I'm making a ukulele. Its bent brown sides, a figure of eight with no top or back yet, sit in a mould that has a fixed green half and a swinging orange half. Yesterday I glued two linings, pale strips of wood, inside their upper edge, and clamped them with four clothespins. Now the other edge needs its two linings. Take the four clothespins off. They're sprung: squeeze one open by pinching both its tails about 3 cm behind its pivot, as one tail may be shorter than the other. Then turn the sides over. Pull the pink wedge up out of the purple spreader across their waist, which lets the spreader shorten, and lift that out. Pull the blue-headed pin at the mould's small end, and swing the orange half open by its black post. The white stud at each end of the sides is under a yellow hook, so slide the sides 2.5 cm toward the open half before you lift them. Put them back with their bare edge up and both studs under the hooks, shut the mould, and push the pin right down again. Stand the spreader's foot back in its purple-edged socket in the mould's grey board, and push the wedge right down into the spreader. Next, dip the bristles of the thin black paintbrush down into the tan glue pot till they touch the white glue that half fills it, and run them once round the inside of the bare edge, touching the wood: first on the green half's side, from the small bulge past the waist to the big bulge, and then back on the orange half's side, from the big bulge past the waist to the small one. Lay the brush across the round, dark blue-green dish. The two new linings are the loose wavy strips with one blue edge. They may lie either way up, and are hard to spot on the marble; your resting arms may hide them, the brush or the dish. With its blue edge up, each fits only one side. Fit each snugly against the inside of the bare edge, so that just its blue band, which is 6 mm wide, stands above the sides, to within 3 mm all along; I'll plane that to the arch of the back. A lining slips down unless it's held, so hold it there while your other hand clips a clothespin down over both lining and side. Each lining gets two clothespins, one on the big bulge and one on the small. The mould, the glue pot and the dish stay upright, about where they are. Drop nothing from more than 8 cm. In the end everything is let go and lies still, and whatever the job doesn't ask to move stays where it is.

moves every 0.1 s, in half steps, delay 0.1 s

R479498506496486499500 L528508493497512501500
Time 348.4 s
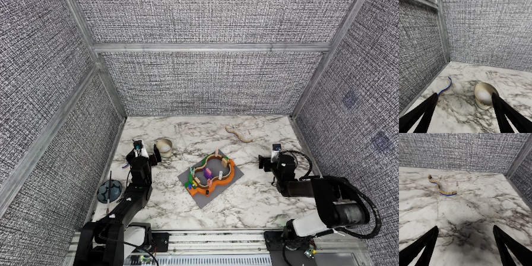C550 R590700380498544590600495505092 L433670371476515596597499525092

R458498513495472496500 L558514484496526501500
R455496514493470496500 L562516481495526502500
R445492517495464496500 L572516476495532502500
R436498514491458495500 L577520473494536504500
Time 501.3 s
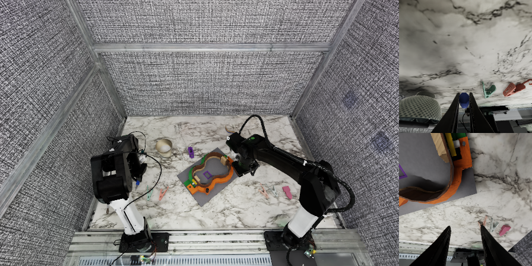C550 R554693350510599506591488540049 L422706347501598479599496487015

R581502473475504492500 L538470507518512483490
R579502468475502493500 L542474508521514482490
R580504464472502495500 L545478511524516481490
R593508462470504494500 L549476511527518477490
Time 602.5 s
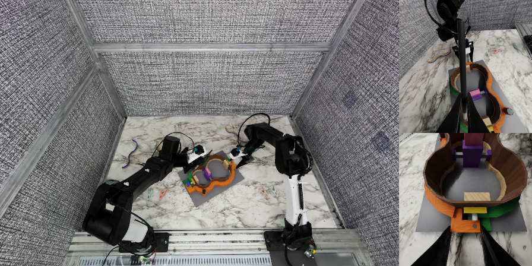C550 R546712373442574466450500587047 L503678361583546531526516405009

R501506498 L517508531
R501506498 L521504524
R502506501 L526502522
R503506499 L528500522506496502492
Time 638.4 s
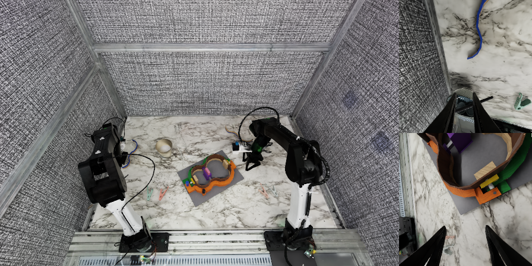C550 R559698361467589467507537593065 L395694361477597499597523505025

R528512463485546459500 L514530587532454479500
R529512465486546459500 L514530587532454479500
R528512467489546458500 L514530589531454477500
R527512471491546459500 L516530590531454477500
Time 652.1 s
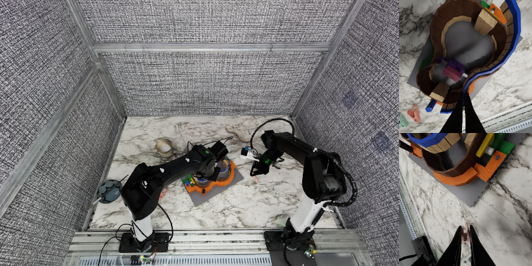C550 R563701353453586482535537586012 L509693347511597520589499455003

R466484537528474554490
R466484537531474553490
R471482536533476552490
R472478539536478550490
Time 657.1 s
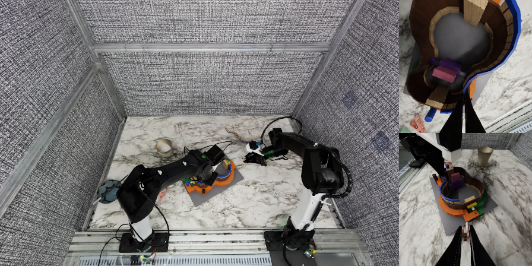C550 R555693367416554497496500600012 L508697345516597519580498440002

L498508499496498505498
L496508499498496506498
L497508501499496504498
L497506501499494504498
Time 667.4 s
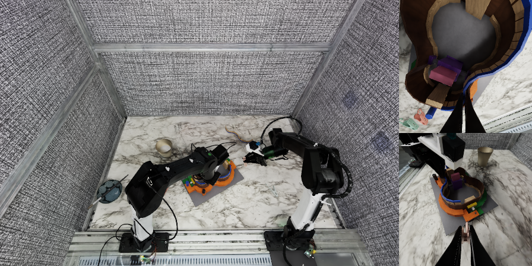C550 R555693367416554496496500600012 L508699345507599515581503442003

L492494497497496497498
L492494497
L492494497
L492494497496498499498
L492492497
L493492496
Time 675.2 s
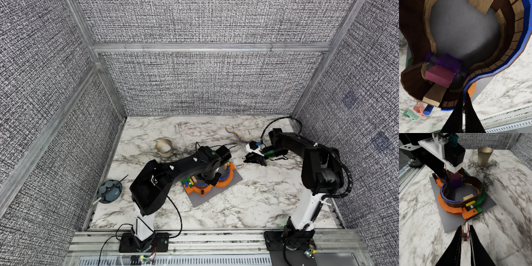C550 R555693367416554496496500600012 L508700343500599511584506446002

L503496499
L503496499
L502496501
L502496501
L502496501
L502496501
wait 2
L502496501
hold
L501496503
L501494503
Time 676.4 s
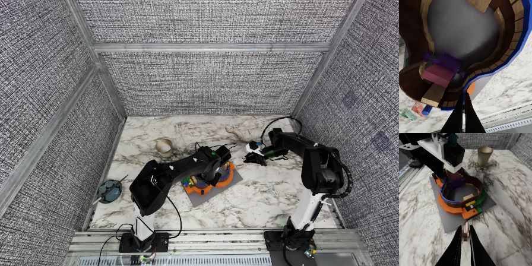C550 R555693367416554496496500600012 L508700343501600510584505446003

L501494503
L501492503
L501492503
L501494503
L501494503
L501494503
L501492503
L501494503
L501494503
L501494503
L501496503
L501496503
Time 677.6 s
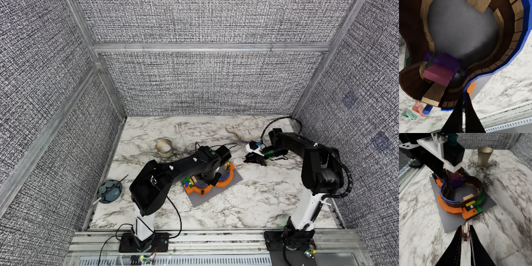C550 R555693367416554496496500600012 L508699343501600510584505446003

hold
hold
hold
hold
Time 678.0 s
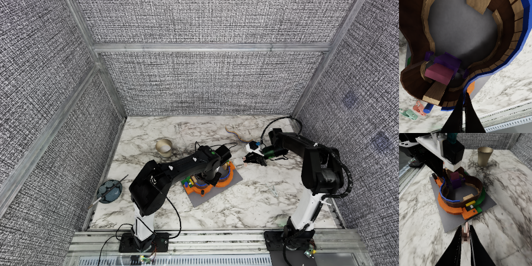C550 R555693367416554496496500600012 L508698343501599510584505445003

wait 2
L501504503
L501506503
L501506503
L501508503
L501508503
L501508503
L501508503
L501508503
L501508503
L501506503
L501506503
L501506503
L502506501
L502506501
L502506501
L502504501
hold
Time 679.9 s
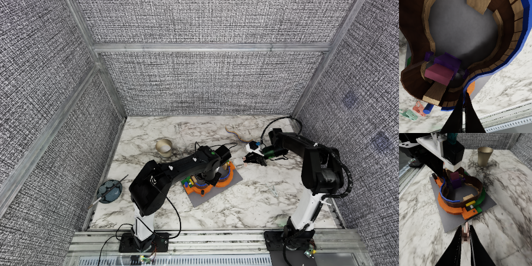C550 R555693367416554496496500600012 L508699343501599510584505445002

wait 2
R477468486499502508490
R453438469501502515490
R430418451502500524490
R413400440506498532490
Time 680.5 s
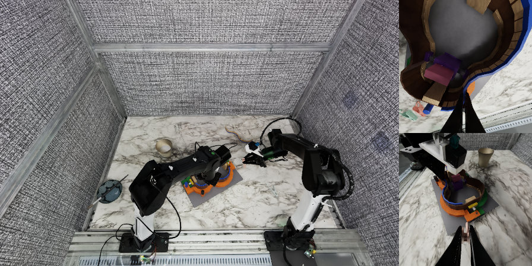C550 R551690363414551496496502600012 L508699343501599510584505445002

R416412444505496535490
R425432447498496535490
R438448458497496533490
R445466462498494529490
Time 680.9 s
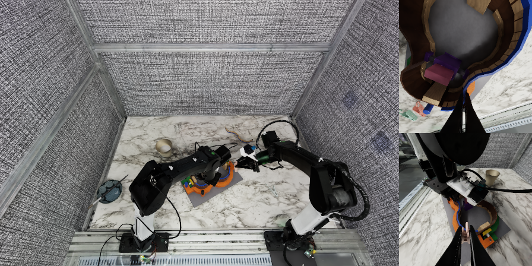C550 R538681352408538492492502600012 L508699343501599510584505445002

R452474469502494526490
R461478478505494523490
R467484493507496517490
R472486503510498514490
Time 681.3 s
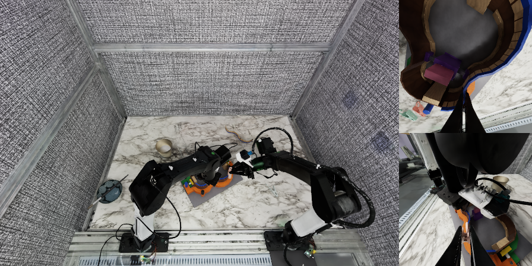C550 R532682346405530488489506599012 L508699343501599510584505445002

R473490505511498510490
R482488504508500507490
R484490505508500507490
R485496506507500504490
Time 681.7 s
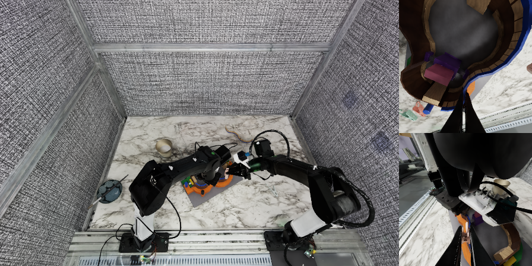C550 R529682346405528488489504599012 L508699343501599510584505445002

R484500503507500504490
R482504504505500504490
R487504506
R491502508
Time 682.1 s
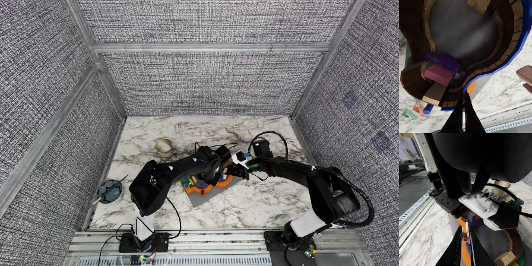C550 R527683345405527487488504599012 L508699343501599510584505445002

R495498509506502502490
R496498505506502502490
R496498505
R497498503
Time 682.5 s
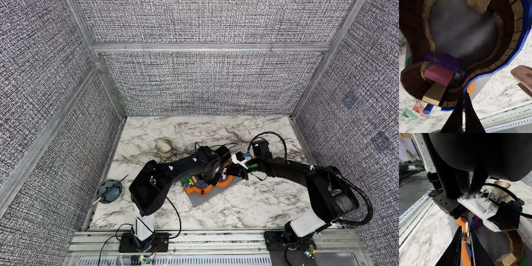C550 R527683346404526488488503599012 L508699343501599510584505445003

R498498506
R499498504
hold
hold
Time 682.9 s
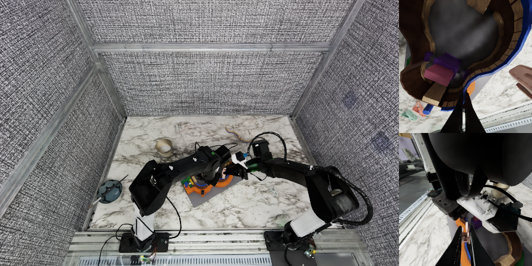C550 R527683346404526489489501599012 L508699343501599510584505445003

hold
hold
R498506499
R498510499503498499490
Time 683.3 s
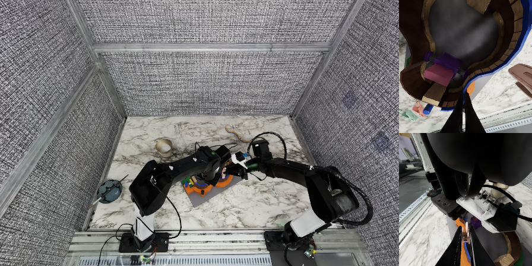C550 R527683346404526489489501599012 L508699343501599510584505445003

R496516499
R496520501
R496522501
R496520501
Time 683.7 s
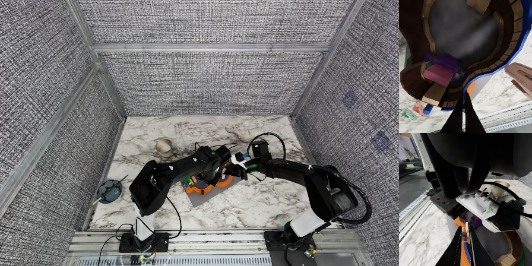C550 R526685346404527489489502599012 L508699343501599510584505445003

R497518501
R497516501
R499516502
R499516502
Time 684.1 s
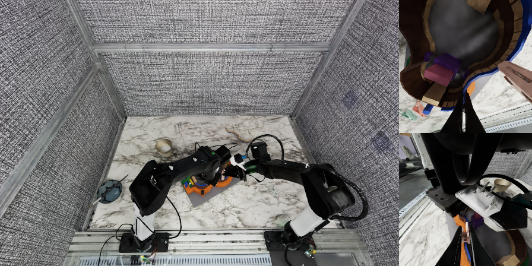C550 R526687346404527488488501599012 L508699343501599510584505445003

R499512502
R499510502
R501508498
R502510494
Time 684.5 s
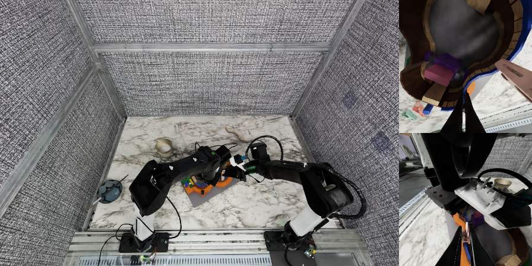C550 R526688346404527489488500599012 L508699343501599510584505445003

R502514494
R501514498
R499514502
R499516504
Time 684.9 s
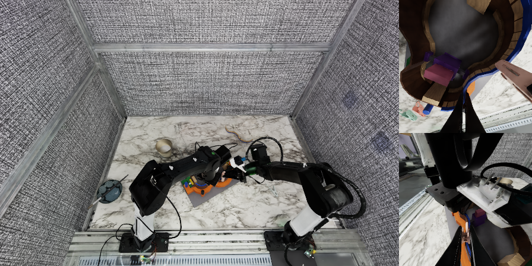C550 R526690346404527489488501599012 L508699343501599510584505445003

R499512502
R499508502
R500504500
R500504500
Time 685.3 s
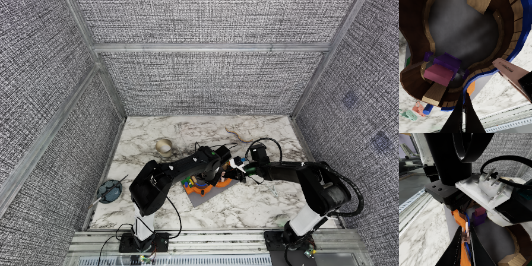C550 R526691346404527489488500599012 L508699343501599510584505445003

R500506500
R500504500
R500504500
hold
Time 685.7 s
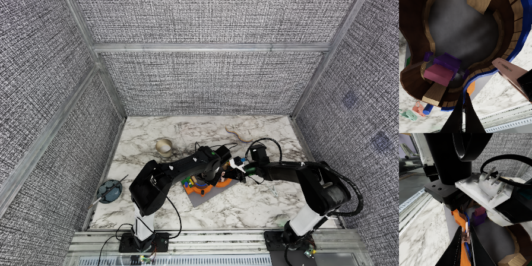C550 R526691346404527489488501599012 L508699343501599510584505445003

hold
hold
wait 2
R500500500500500500533
R500500500500500500533
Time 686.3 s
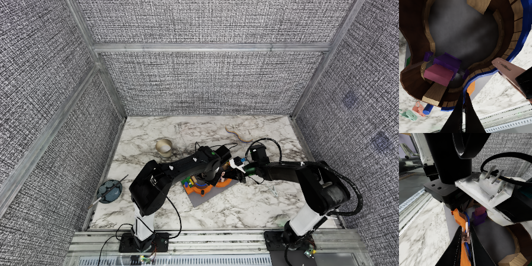C550 R526691346404527488488500599019 L508699343501599510584505445003

R500500500500500500524
hold
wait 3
R515494501
R530486504
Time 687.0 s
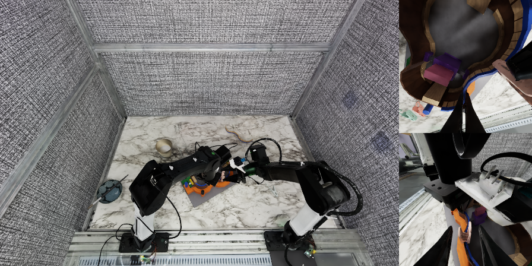C550 R526692346404527488488500599043 L508699343501599510584505445003

R543480504
R548468508
R549462512504500501500
R548464514503500499500
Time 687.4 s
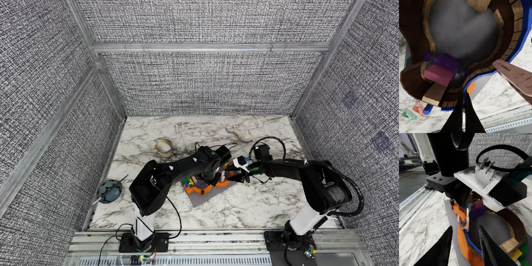C550 R533692348405529490490502599043 L508699343501599510584505445003

R553474531503504491500
R557488545504506482500
R558506552500508475500
R549516536496508475500
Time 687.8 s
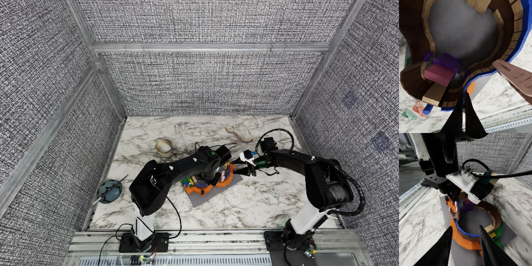C550 R541689357407535495493496600043 L508699343501599510584505445003

R547518524493504477500
R542512519493502478500
R540508524494502481500
R538506519495502484500
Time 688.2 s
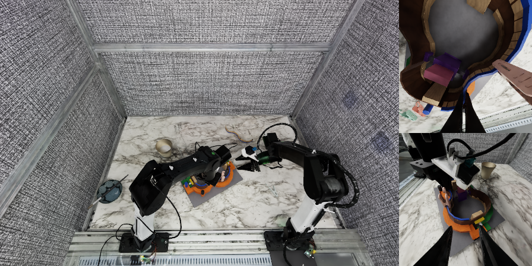C550 R547691362411545497495497600043 L508699343501599510584505445003

R532504511494502487500
R528504510493502489500
R525502508493502489500
R522500510494502492500
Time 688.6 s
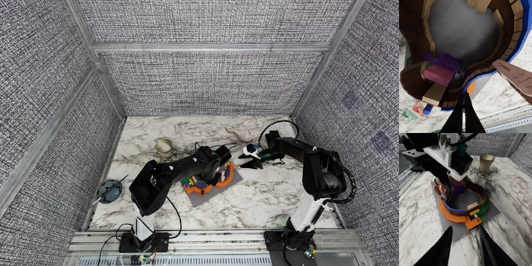C550 R550693364413550497495497600043 L508699343501599510584505445003

R522498510494502492500
R522498510494502492500
R519498506494502494500
R514496503493502496500
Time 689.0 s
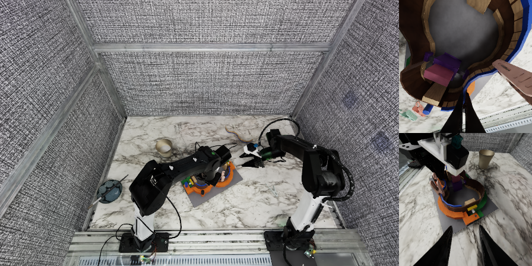C550 R552693366415553497495497600043 L508699343501599510584505445003

R511494499494502498500
R509494499494502498500
R509494499494504500500
R508492501494504500500
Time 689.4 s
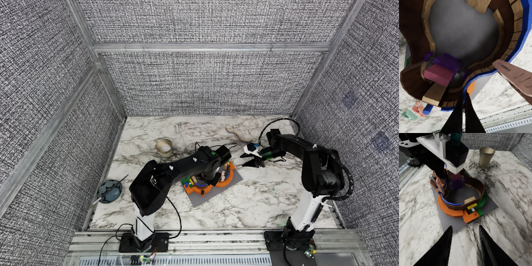C550 R553694366416554497495498600043 L508699343501599510584505445003

R508494501
R504494501
hold
hold
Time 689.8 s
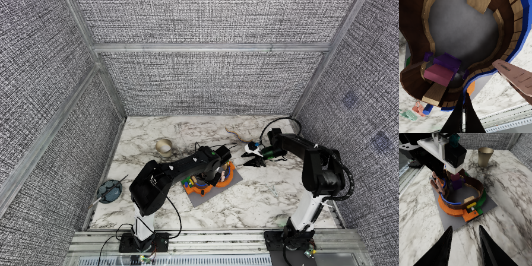C550 R554693366416554497496500600043 L508699343501599510584505445003

hold
hold
hold
R502506520491508489500 L500500500502500501514
R504512537482514479500 L500500500502500501513
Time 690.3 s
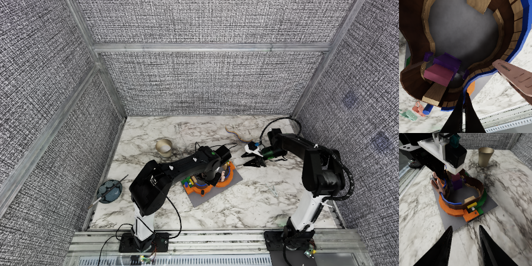C550 R554693367416555497497501600043 L508699343501599510584505445004

R505516553474522470500 L500500500502500501510
R507520553471526467500 L496500505
R505524546469530466500 L494470506
R504524544469530466500 L492440506
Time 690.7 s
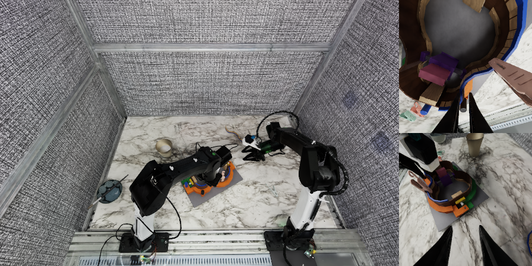C550 R555694376424566500509511599043 L509699342502600509583504445014

R506520532475526474500 L494436504
R506518532479526476500 L462444506498496506536
R507518530481528476500 L428458507494494511536
R503516533482526477500 L415462507492492512520
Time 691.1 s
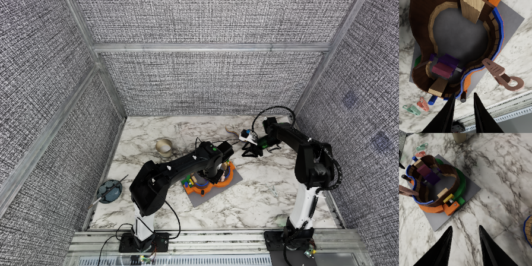C550 R557696382433574502524520595043 L507692343500600508583504445049

R501514534486526478500 L406468510492490510500
R501514534486526478500 L406478508491492508500
R503514535488526479500 L401490504490492509500
R501510528491520484500 L417498497490494509500
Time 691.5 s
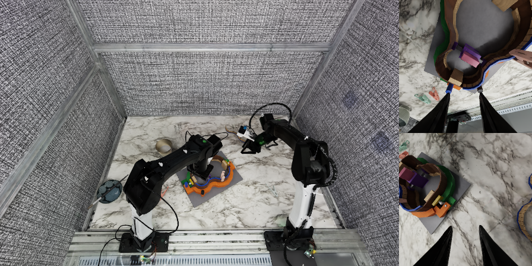C550 R557698388441581504538523590043 L494689346496600503587505450049

R503510528493522485500 L417508490489496509500
R503510528493524483500 L415510488487496508500
R503510535494526481500 L402512490485494507500
R500508530494522485500 L420506492490494505500
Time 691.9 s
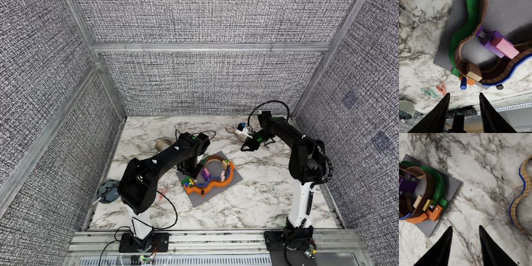C550 R558699392448585507550523584043 L482692346491600496588506453049

R500508532496522486478 L424510487488496504500
R502510532496524486478 L422516482488496504500
R502508537497528484488 L412522480486494504500
R500506532498522487500 L424516482489494502500
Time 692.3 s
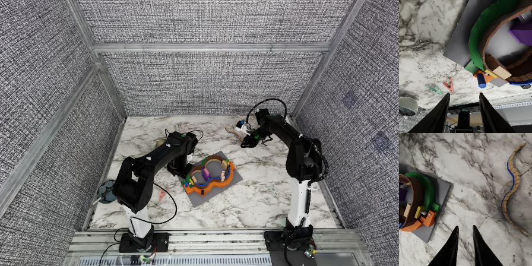C550 R559700396455589510560522577022 L470696345489599487590504457049

R500506532499524485500 L431520485489494501500
R501506534501526485500 L433526485490496499500
R502506539501530485500 L422536480487494500500
R499506534502524488500 L436530484492494499500
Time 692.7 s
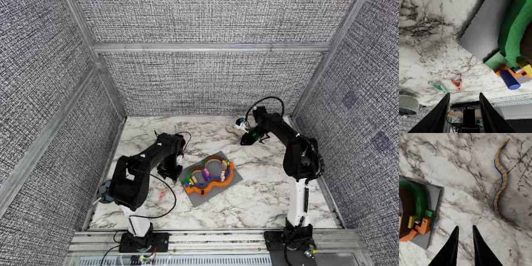C550 R559700400462592513570520568022 L458701344490597480592502461049

R502506543503530486500 L464518488
R503506552504538482500 L487508494
R503504560506546481500 L494502494
R503504560506550481500 L492500491
